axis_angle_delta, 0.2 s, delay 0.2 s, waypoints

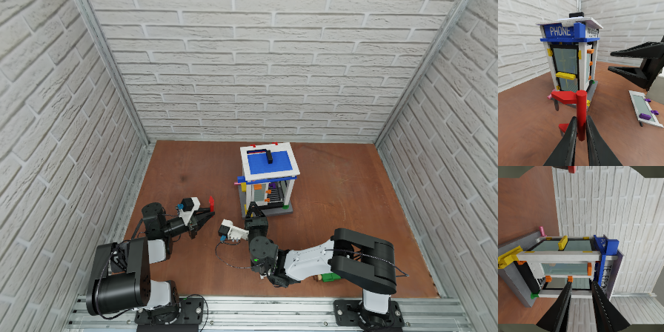R 270 52 183, 99 11 -2, 3 -2 100, 27. L 276 200 139, 51 -85 -13, -86 -51 0, 11. Camera -121 68 897, 62 0 -78, 1 -100 1

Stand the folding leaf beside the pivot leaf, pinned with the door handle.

right position: -2.9 3.6 -1.9; rotation: 0.37 0.80 0.47 22.6; gripper: 2.8
left position: 0.0 0.0 0.1; rotation: 0.37 -0.58 -0.73 0.9; gripper: 0.0
